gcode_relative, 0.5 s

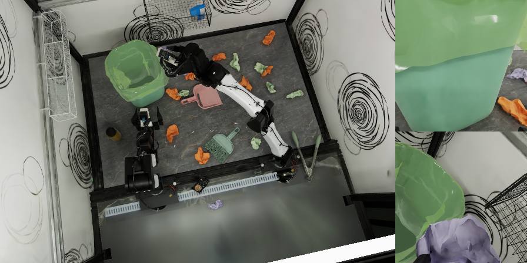R 491 131 343, 68 65 -34, 72 -51 48, 41. L 347 268 129, 98 -13 -14, -13 -99 0, 92. Camera -103 135 1350, 24 -6 -97, -21 -98 1

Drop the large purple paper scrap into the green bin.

T1 G91 G1 X-13.2 Y80.7 Z-24.6 A23.7 B1.1 C3.3 S0.0
